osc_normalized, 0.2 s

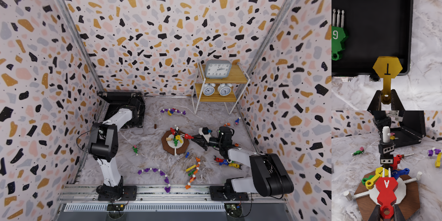R 274 -127 123, 33 90 -27, 94 -35 -1, 15. L 407 249 70, 28 3 -96, 0 -100 -3, 15. Camera -129 62 879, 64 -2 -77, 0 -100 2

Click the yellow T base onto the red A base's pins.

[0.023, -0.036, 0.006, -0.026, 0.006, -0.011, 1.00, -0.029, -0.036, 0.012, -0.003, 0.032, -0.274, 1.00]
